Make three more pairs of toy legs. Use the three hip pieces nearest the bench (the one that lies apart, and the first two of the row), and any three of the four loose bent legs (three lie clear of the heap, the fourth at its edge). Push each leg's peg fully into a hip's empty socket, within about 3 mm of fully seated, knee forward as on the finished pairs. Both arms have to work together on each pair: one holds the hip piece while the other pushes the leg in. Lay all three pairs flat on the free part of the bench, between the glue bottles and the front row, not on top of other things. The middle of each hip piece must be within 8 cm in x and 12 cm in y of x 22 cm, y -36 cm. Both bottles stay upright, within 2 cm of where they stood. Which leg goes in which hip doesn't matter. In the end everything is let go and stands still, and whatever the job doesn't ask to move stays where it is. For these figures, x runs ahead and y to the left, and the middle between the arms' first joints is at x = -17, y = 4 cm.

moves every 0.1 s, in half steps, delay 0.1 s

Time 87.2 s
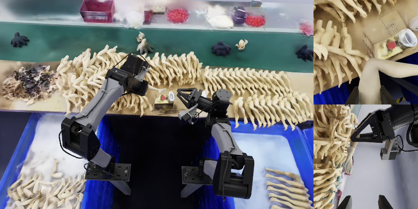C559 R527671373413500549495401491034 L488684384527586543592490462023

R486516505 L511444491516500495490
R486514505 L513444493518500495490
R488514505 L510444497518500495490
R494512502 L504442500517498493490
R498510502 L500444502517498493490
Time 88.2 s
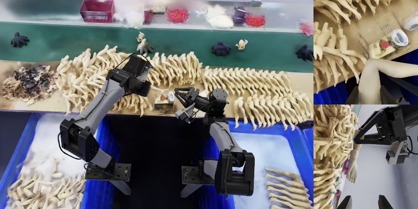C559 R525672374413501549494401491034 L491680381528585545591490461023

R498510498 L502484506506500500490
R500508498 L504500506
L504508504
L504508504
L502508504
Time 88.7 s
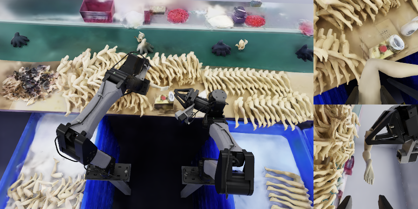C559 R525673374413501550494400492034 L490676381529582549592491461023

L502508504
L502508504
L502508504
L502506504
L502506504
hold
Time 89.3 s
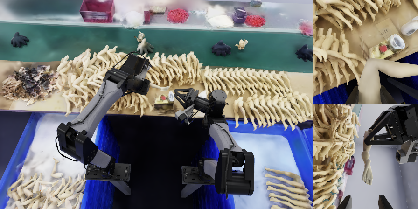C559 R525673374413501550495400492034 L491676382529583548592491461023

hold
hold
hold
hold
R476498504498504502509
R450496508494510504509
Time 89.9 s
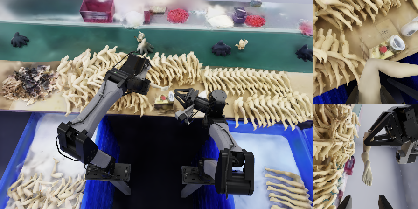C559 R524673374413501550495400493036 L491676382529582549592491461023

R441494517496510504505
R452494528498512504500
R481494532500514502500
R485490535502512502500
R483480532506508502500
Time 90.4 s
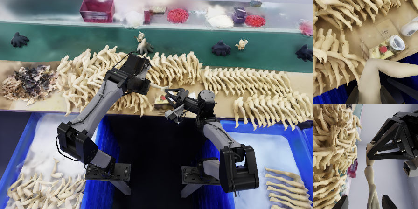C559 R514676375414503551496400498043 L491676382529582549592491461023

R476476530508506501500
R484468525510504503500
R486462525512504503500 L502500496
R484462525510504503500 L505502494
R480462528510504503500 L505502492
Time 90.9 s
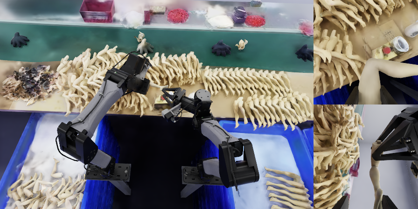C559 R511678377415504552495400500043 L490676383526582551593494463023

R480462528510504503500 L509502491496504494490
R480462528510502503500 L513502489496506494490
R484468525508504501500 L507502491
R492472521508504501500 L500502496
R495474516508504501500 L496502498
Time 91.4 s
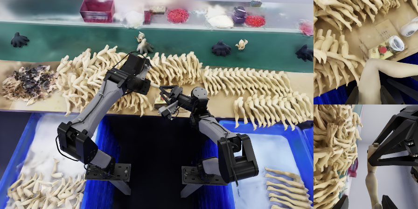C559 R508676379415503552495400498043 L491676382530582549591490461023

R497474514506502502500 L494500500
R497474514506502502500 L492500501
R497474514506502502500 L492500501
R497478512506502502500 L492500501
R497486506 L492500501
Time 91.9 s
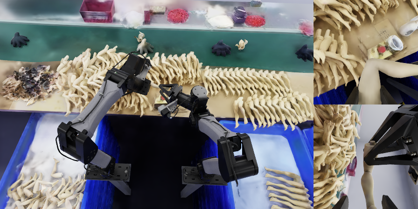C559 R508675381415502553496400497043 L492677382530582548591490460023

R498494502 L492500501
R500496500 L494500500
R500496500 L494500500
R500496500 L494500500
R500496500 L496500500
L496500500
L496500500
hold
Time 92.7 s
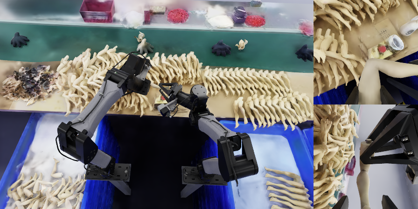C559 R508674381416501554496400496043 L491677382530583548591490460023

hold
hold
hold
R500500500500500500460
R500500500500500500460
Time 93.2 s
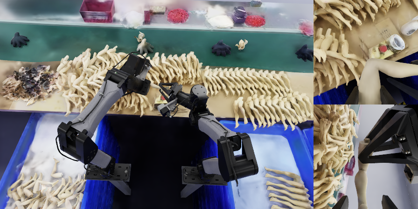C559 R508673381416501554496400495032 L491677382529583548592491461023

R500500500500500500478
R500496498502500502485
R500496498502500502485
R500496498502500502485
R500496498
R500496498
R500496498
R500496498
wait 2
